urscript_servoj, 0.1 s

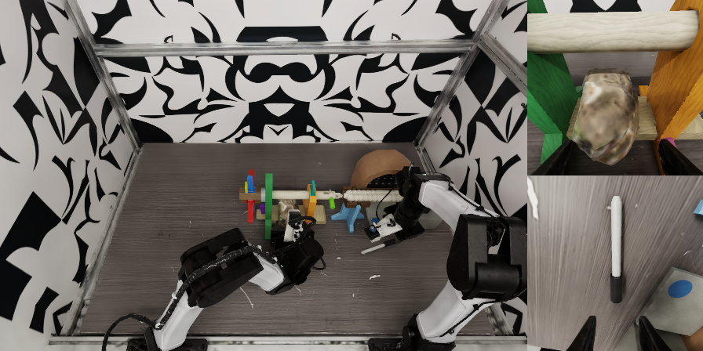R joints -5 100 68 -58 2 -113, 307 -334 67, 1 -4 -100, 95 32 0, 38. L joints -60 122 55 39 -56 -24, 344 -23 59, 96 -1 -29, -2 -100 -2, 77. Camera -126 59 882, 63 0 -78, 0 -100 0
servoj([-0.0799, 1.7426, 1.1934, -1.0091, 0.0398, -1.9670]) # right
rq_move(149) # right
servoj([-1.0424, 2.1255, 0.9557, 0.6770, -0.9814, -0.4255]) # left
rq_move(38) # left

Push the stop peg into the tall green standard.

rq_move(146) # right
servoj([-1.0846, 2.0816, 0.9196, 0.6326, -1.0380, -0.4991]) # left
rq_move(36) # left
